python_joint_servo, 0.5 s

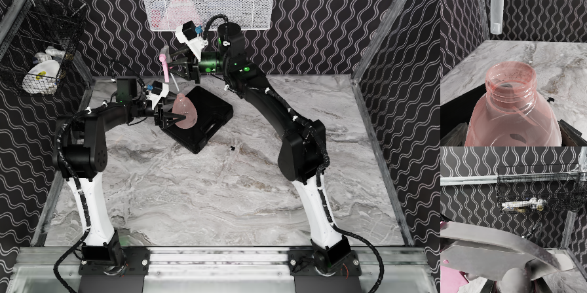R joints 30 136 134 -1 -59 -1, 462 133 346, 2 100 -2, 100 -2 -3, 31. L joints -1 126 84 -3 78 44, 472 130 140, 13 -98 -15, -99 -13 1, 78. Camera -102 -22 852, 51 2 -86, 0 -100 -2
right.servo_j([0.531, 2.370, 2.345, -0.022, -1.021, -0.024])
right.gripper.move(0.031)
left.servo_j([-0.021, 2.198, 1.469, -0.058, 1.366, 0.765])
left.gripper.move(0.078)

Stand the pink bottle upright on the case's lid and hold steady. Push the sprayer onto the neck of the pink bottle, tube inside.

right.servo_j([0.525, 2.316, 2.194, 0.103, -1.032, -0.019])
right.gripper.move(0.019)
left.gripper.move(0.066)
